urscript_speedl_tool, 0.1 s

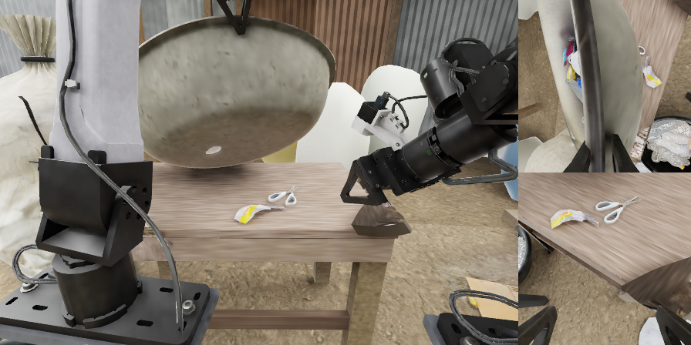R 179 179 404, -39 69 61, 85 1 53, 92. L -36 -86 571, 16 91 38, 15 36 -92, 17. Camera 299, 0 35 94, 100 0 0

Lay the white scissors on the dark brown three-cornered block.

speedl(in_tool([0.050, -0.032, 0.153, -0.58, 0.03, 0.49]), a=5) # right
rq_move(0) # right
speedl(in_tool([0.000, 0.000, 0.000, 0.00, 0.00, 0.00]), a=5) # left
rq_move(252) # left
